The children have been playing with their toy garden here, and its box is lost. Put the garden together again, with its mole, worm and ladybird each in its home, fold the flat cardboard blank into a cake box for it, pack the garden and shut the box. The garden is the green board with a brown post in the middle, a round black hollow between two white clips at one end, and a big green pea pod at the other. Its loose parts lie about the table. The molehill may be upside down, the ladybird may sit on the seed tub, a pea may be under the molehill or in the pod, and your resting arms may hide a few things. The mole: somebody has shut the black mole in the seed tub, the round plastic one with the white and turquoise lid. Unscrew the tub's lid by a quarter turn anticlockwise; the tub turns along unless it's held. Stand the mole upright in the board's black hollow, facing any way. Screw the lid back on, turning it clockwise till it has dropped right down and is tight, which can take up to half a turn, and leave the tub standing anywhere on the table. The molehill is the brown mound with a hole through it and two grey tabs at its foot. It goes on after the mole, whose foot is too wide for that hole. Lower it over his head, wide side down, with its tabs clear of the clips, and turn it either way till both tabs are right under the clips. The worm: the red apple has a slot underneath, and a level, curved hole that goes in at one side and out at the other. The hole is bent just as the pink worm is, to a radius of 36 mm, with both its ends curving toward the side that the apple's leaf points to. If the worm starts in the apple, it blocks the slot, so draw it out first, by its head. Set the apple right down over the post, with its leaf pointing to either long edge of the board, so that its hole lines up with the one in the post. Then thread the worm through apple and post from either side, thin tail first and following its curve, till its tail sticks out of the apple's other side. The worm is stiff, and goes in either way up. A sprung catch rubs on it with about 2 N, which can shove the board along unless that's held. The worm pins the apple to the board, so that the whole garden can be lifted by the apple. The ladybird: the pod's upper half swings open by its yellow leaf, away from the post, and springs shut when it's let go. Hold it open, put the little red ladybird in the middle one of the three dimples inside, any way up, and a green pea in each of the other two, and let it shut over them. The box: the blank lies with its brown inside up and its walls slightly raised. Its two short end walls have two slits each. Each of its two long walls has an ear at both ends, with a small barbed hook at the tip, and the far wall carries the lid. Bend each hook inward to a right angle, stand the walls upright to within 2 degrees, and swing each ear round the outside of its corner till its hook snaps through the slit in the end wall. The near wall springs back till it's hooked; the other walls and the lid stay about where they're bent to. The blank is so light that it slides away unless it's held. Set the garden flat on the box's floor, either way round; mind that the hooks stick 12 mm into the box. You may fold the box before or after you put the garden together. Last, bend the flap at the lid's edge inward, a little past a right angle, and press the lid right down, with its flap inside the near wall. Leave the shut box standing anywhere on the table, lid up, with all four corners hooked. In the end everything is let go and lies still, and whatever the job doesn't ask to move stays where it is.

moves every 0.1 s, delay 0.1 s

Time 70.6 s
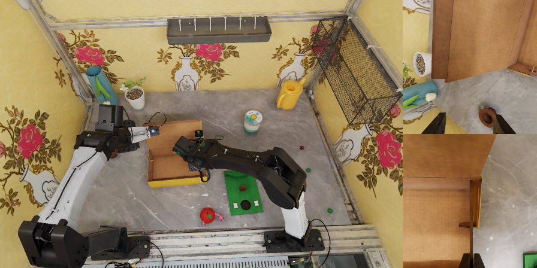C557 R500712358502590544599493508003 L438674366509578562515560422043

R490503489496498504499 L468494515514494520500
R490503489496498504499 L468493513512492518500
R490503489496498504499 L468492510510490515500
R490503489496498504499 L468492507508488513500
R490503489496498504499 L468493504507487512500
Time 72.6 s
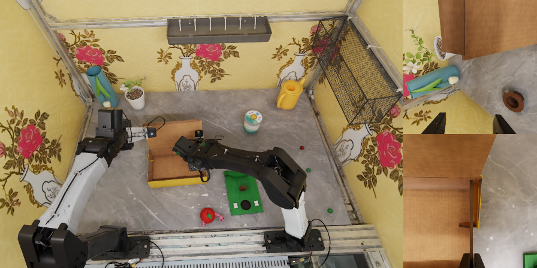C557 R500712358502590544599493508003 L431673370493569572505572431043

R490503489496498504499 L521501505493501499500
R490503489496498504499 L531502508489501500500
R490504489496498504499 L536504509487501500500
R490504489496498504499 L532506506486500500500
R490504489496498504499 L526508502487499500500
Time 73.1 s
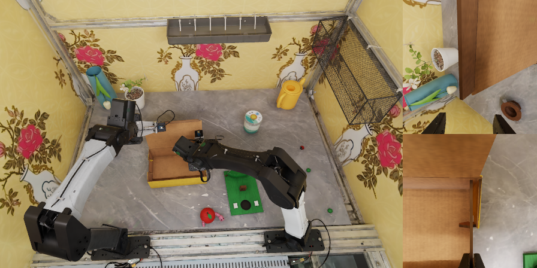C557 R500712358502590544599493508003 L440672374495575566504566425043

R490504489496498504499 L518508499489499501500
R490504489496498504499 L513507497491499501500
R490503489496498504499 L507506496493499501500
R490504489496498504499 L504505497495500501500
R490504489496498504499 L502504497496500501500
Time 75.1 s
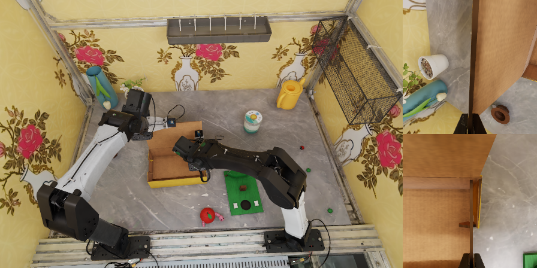C557 R500712358502590544599493508003 L447674375494582557506558418003

R490503489496498504499 L499503500507501501504
R491504489496498504499 L500505501515501502500
R491503489496498504499 L499507501522501502500
R490504489496498504499 L499508502523501503500
R490504489496498504499 L499508505524501503500
R491503489496498504499 L499510506524501503500
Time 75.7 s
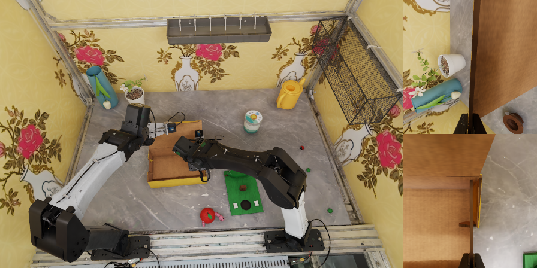C557 R500712358502590544599493508003 L447674376493565575506576435003

R491504489496498504499 L499511507524501503500
R491504489496498504499 L499511507523501503500
R491504489496498504499 L499512506523501503500
R490503489496498504499 L500512505523501503500
R490504489496498504499 L500511502523501503500
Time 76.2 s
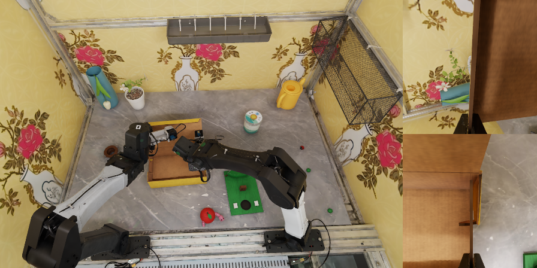C557 R500712358502590544599493508003 L447675378492535593503594465003

R490504489496498504499 L500511501523501503500
R491503489496498504499 L501511500523501503500
R491504489496498504499 L500511499523500503500
R490504489496498504499 L500510498519500503500
R490503489496498504499 L500509496514500503500
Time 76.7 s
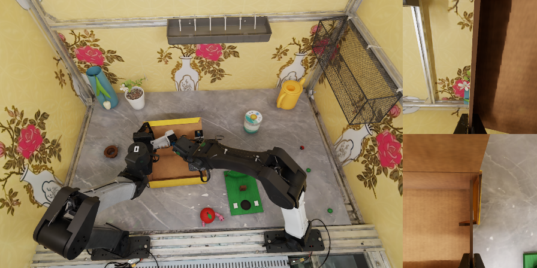C557 R500712358502590544599493508003 L447676379492502600500600498003

R491504489496498504499 L500508495507500502500
R491503489496498504499 L500509495
R491504489496498504499 L500509496
R490504489496498504499 L500509496
R491504489496498504499 L500509497498501502521
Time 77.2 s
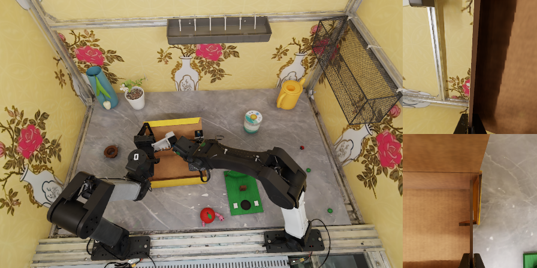C557 R500712358502590544599493508003 L447676379491492599499600508003

R491504489496498504499 L500509497498501502521
R491504489496498504499 L500507499498500501514
R490503489496498504499
R490504489496498504499
R490503489496498504499
R491504489496498504499 L489499500
R491504489496498504499 L478499499499500499500
R491504489496498504499 L471498498
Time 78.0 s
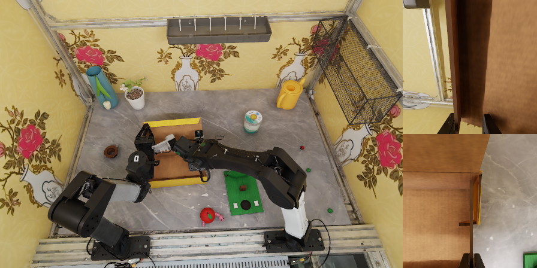C557 R500712358502590544599493508003 L446679378494494600496600506023

R490503489496498504499 L466498498498499499500
R491503489496498504499 L470497499
R491504489496498504499 L482493499500502497500
R491504489496498504499 L487488499502503496500
R491503489496498504499 L489486499503502496500
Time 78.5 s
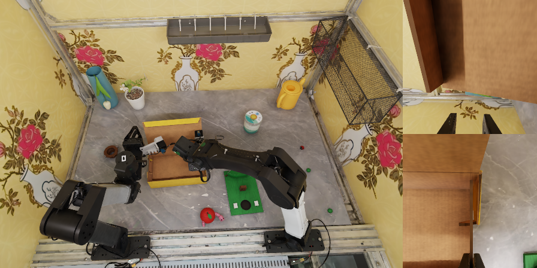C557 R499712358502590544599494508003 L435682378491500600495600500023

R491504489496498504499 L489486499504501497500
R491504489496498504499 L490486499504501497500
R491504489496498504499 L490486499504501497500
R491504489496498504499 L489484499505501497500
R491504489496498504499 L489483499505500497500
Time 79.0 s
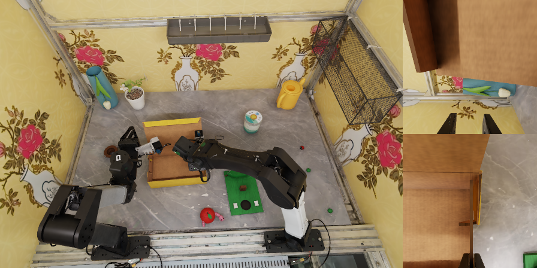C557 R499712358502590544599494508003 L431682377492502600495600498023

R491504489496498504499 L492484498505500497500
R491504489496498504499 L495484498505500497500
R491504489496498504499 L496484499505500497500
R491504489496498504499 L496484499505500497500
R491504489496498504499 L495483499506499497500
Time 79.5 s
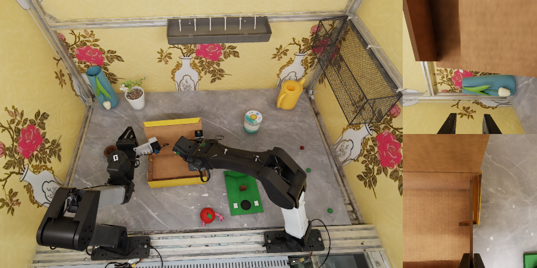C557 R499712358502590544599494508003 L430682377493502600495600497023

R491504489496498504499 L495482499506499497500
R491504489496498504499 L496484499506499497500
R491504489496498504499 L498488500504500498500
R491504489496498504499 L499492501503500499500
R491504489496498504499 L500494501
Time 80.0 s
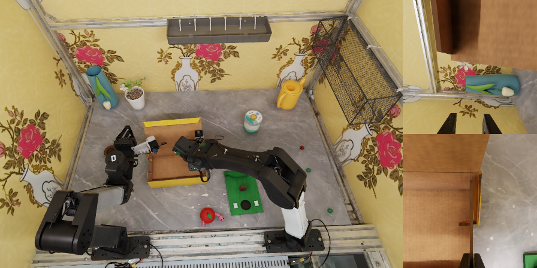C557 R499712358502590544599494508003 L429680377493500600498600500023

R491504489496498504499 L500495501
R491504489496498504499 L500496501
R491504489496498504499 L500497501
R491504489496498504499
R491504489496498504499
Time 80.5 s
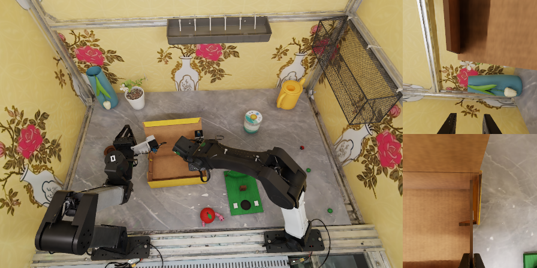C557 R499712358502590544599494508003 L429678377493498600498600502023

R491504489496498504499
R494491495498499499499
R497478500500500495499
R497479499500500495499
R502480495500500496499
R511482506501498497499
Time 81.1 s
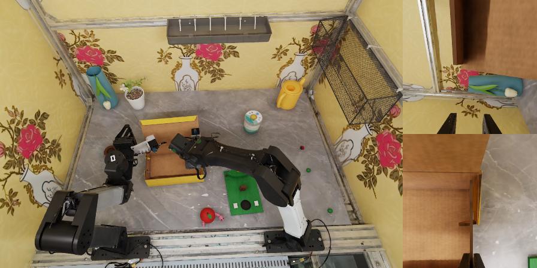C557 R497712360503590544599492508003 L429678377493497600498600502023

R516483520501496497499
R519483533501494498499
R522484541501493498499
R518485537501493498499
R514484535502491499499
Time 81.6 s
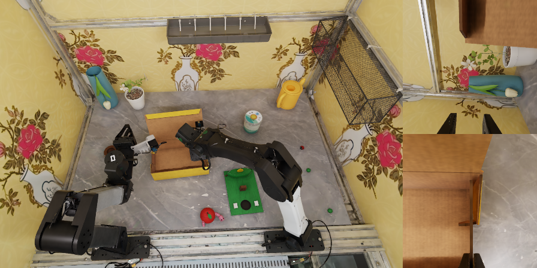C557 R502711370503590543599491512003 L429678377493497600498600503023

R512484535502490499499
R511483532502491500499
R514484536502492499499
R514483538502492499499
R512483534502492500499
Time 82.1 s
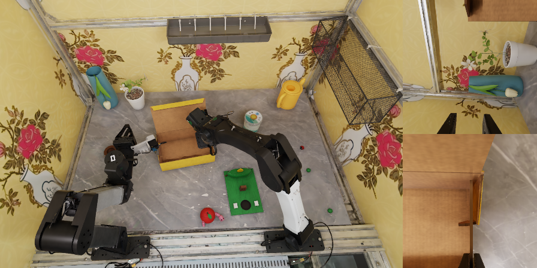C557 R507712384500591542598491520003 L429678377493497600498600503023

R514483535502492500499
R514483536501492500499
R512484533501492499499
R514483534501492499499
R515483532501492499499
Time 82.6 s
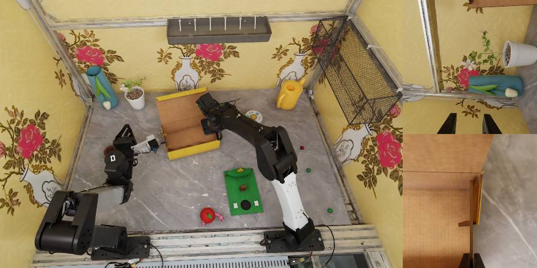C557 R512712400496590543596492527003 L429678377493497600498600503023

R512484526500493499499
R511491518500494501499
R509497511499495502499
R505501504499496503499
R504505502499497503499
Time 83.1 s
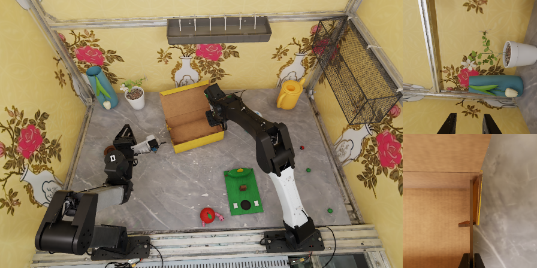C557 R515712410492590542594493533003 L429678377493497600498600503023

R503505500
R502505499
R502505498
R502505497
R502505497
R502505497
R502505497499499500525
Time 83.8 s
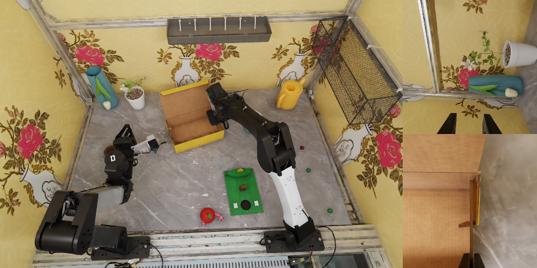C557 R516712411489590543594495534003 L429678377493497600498600503023

R502505497499499500525
R502503497499499500517
R499490500
R496481502503500502500
R496482502503500502500
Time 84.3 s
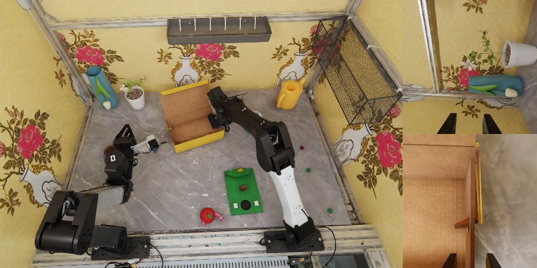C557 R518718410491592539594494534026 L429678377493497600498600503023

R497482502503500502500
R497482502503500502500
R498472497503500502500
R500462492503500502500
R502458489
R504462486
R504476486
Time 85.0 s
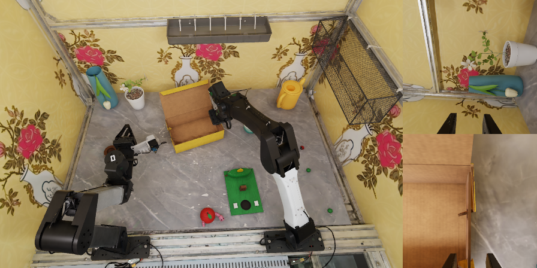C557 R518707409489590543594495534026 L429678377493497600498600503023

R503489487497501499500
R502499490497501498500
R500502493497501499500
R499501495
R498500496
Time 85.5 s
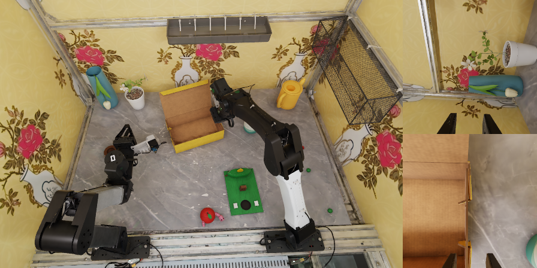C557 R519702407489590542594495534026 L429678377493497600498600503023

R498500497
R498500497
R498500497
R498499498
R498499499
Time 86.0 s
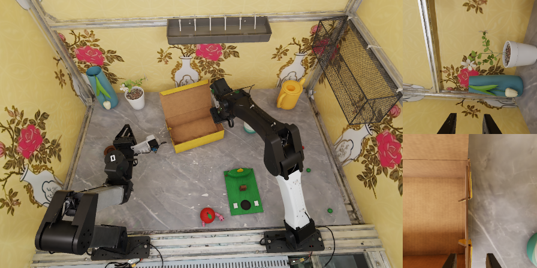C557 R519703406490590541594495534026 L429678377493497600498600503023

hold
hold
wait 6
R503495490499495498500
R505489480498491497500
R509490466496484495500
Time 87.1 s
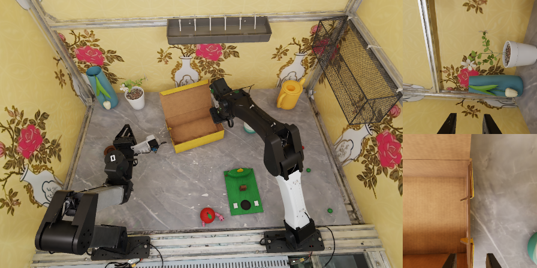C557 R519701405489590541594495534026 L429678377493497600498600503023

R511496456494478492500
R512505451492474491510
R511511450491472490510
R511514449491471490506
R511512449491470490500
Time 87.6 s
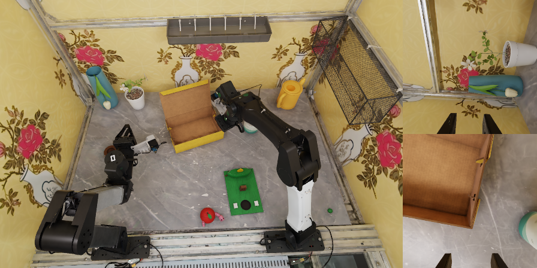C557 R524696390487593534582491556036 L429678377493497600498600502023

R511510449492470490500
R512510449492470490500
R513511447491470490500
R513512447490470490500
R514512446490471490500
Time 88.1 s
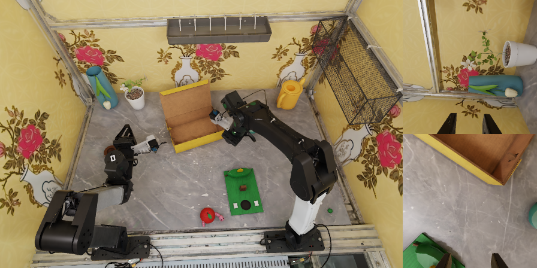C557 R528696373487596524559488580036 L429678377493497600498600502023

R514512446489471490500
R515512445489471489500
R516512445489471489500
R517513443488470489500
R518512444488471489500
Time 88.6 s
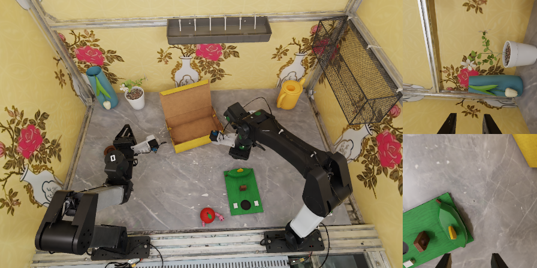C557 R532695355491599513528490595036 L429678377493497600498600502023

R518516447489473489500
R517520452490476490500
R517522458490480490500
R514518471492486492500
R513520479494491493500
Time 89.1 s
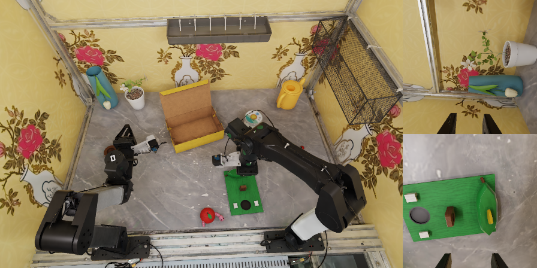C557 R536698340496600505499495600036 L429678377493497600498600502023

R512522482495494494500
R511523483495495495500
R509521487496495496500
R507518489497495496500
R507517490497496496500
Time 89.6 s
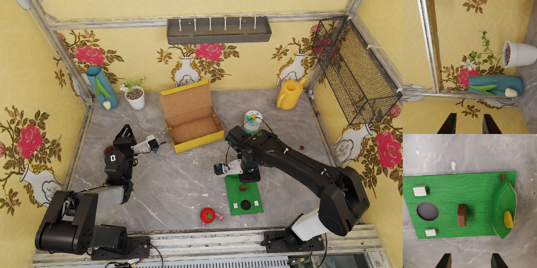C557 R538702335498600502494498600036 L429678377493497600498600502023

R507517490497496496500
R508518491497497496500
R508517491497497496500
R508515491497498496500
R507512492497498496500
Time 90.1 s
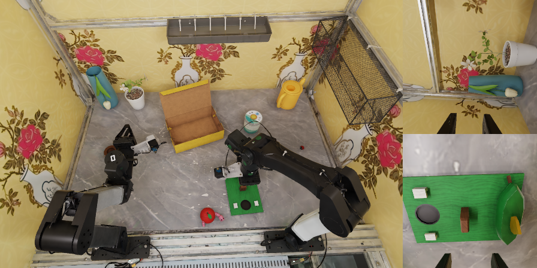C557 R538705334498600502493498600036 L429678377493497600498600502023

R508510492497498496500
R508510492496498496500
R508510492496498496500
R508510492496498496500
R508509493497498496500
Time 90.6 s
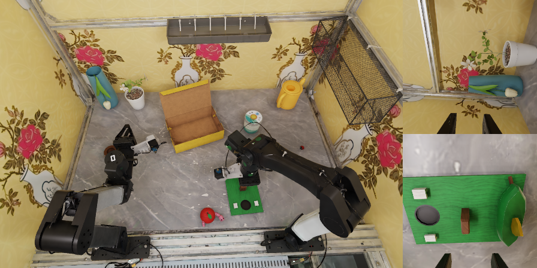C557 R538706334499600502492498600036 L429678377493497600498600502023

R506506495497499497500
R503504497
R502502498
R502502498
R502502499
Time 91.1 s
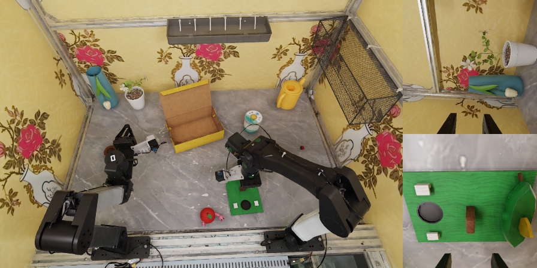C557 R539707332501600500491500600036 L429678377493497600498600502023

R501502499
hold
hold
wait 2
R500509501
R499519501
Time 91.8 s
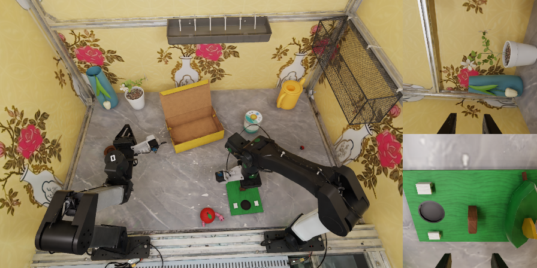C557 R540708332502600499490501600036 L429678377493497600498600502023

R499527501
R496526504
R494521507503500503500
R493513509504500503500
R494511508504500503500
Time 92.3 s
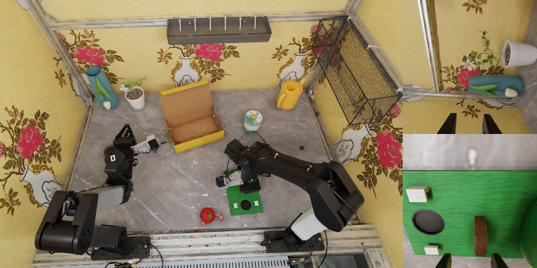C557 R541717331504600496491504599036 L429678377493497600498600502023

R494510507503500503500
R495511505502500502500
R496510505
R496510504
R496510504
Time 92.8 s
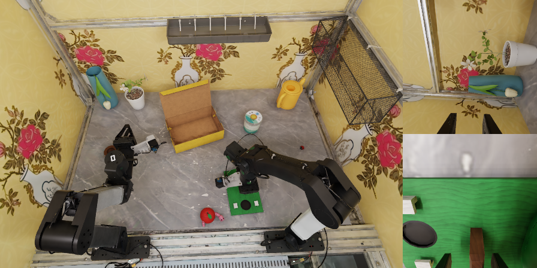C557 R540721331503600498490503600036 L429678377493497600498600502023

R496509504
R496506504
R496503504502500502500
R497502503
R497501503
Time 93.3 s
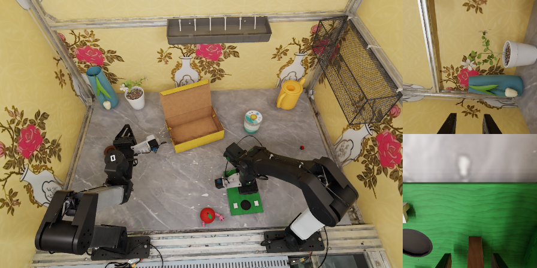C557 R540724332503600498490502600036 L429678377493497600498600502023

R498501502
R498500502
R498500502
R498500501
hold
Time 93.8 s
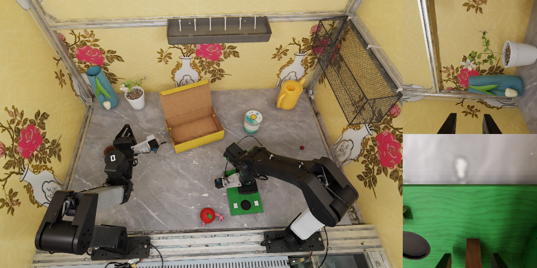C557 R540724332502600499490501600036 L429678377493497600498600502023

hold
hold
hold
R500500499500500500464
R500500500500500500464
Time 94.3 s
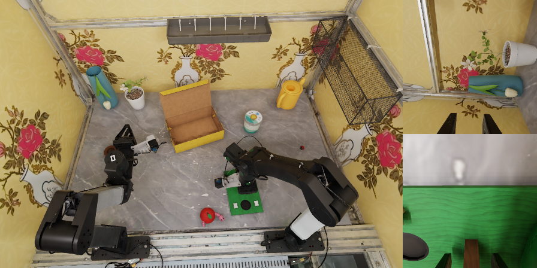C557 R539724332502600499490501600025 L429678377493497600498600502023

R500499500500500500486
R500500500500500500489
R500500500500500500489
R500500499500500500489
R500485500
R500471500
R490465503500493500490
R480463509501486501490
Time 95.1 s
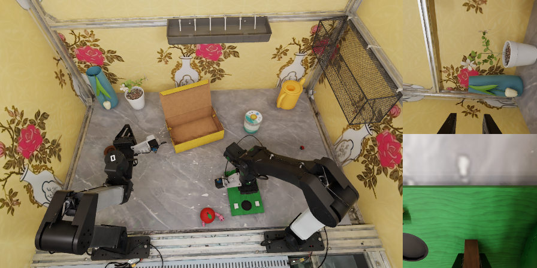C557 R540722332503600498490503599012 L429678377493497600498600502023

R470472513502478502490
R467483512501474501490
R468493510499472499490
R467494511499471499490
R466492512500471500490
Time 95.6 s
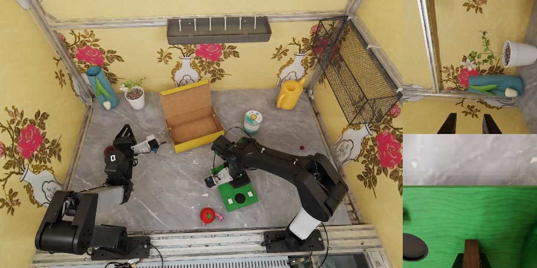C557 R528715336502600499465502594012 L429678377493497600498600502023

R465491512501471501490
R465493510501471501490
R466494508500470501490
R466495506500470500490
R466495505500470500490
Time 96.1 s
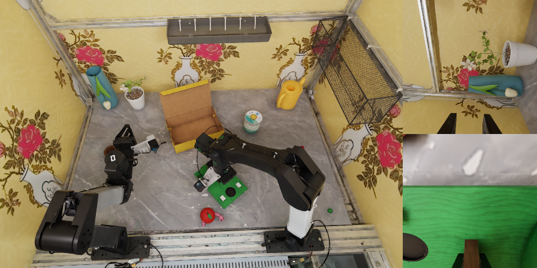C557 R514715340502600499432502573012 L429678377493497600498600502023

R465496503500470500490
R466497502500470500490
R466498501500470500490
R467498500500470500490
R471503499500474500490
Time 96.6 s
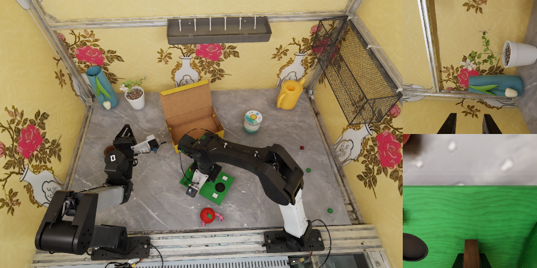C557 R501716340502600500412502548012 L429678377493497600498600502023

R477506498500478500490
R483508498500483500490
R486506500500487500490
R488504502501491502490
R489503503502494502490
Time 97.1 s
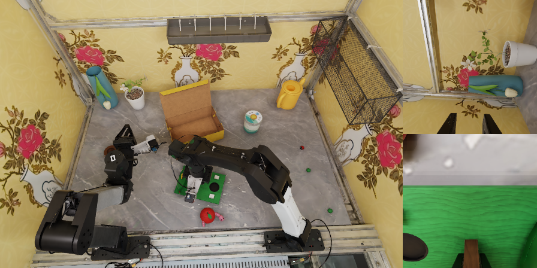C557 R495721338504600498404504527012 L429678377493497600498600502023

R491503502502496502490
R494506501501497502490
R496509500
R497511499
R497508499
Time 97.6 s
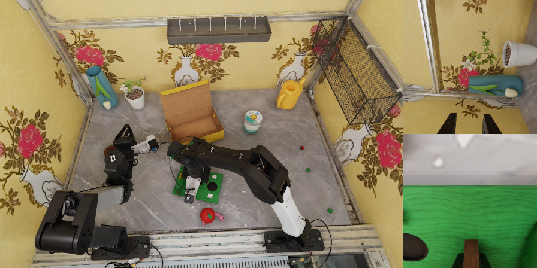C557 R493723339502600500403502524012 L429678377493497600498600502023

R496505500
R497504499
R498504498
R499504498
R499503498
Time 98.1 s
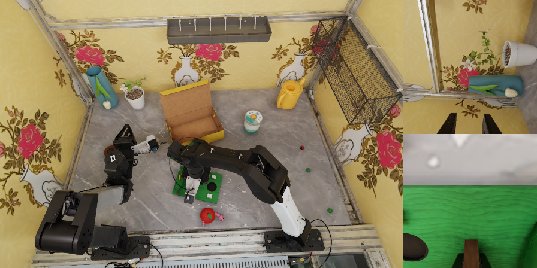C557 R493724339501600500403501523012 L429678377493497600498600502023

R499503498
R499503498
R499503498
R499503498
R499503498
R499503498
R499503498
R500503498
R500502498
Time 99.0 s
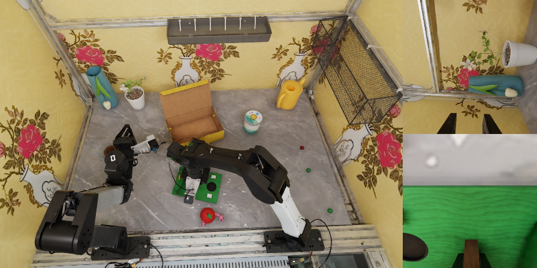C557 R492724339501600501403501523012 L429678377493497600498600502023

R500502498
R501502498
R501502498
R501502498
R501502498499500499523
R501502498499500499523
R501500499500501499519
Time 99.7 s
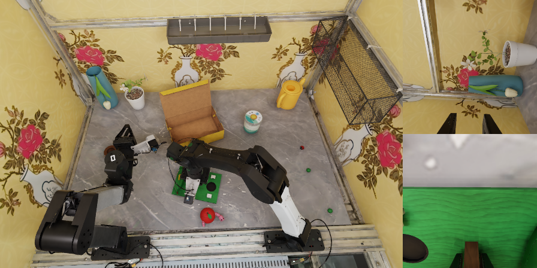C557 R492725339502600499402502521024 L429678377493497600498600502023

R501492503
R501493503
R501493503
R501493503
R501493503
R501478503
R501463503
R499464504
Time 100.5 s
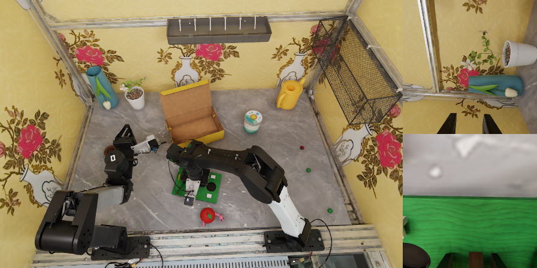C557 R493725337504600497402504522034 L429678377493497600498600502023

R499456507503500503500
R503453506
R505449507
R505457507
R511458510501502500500
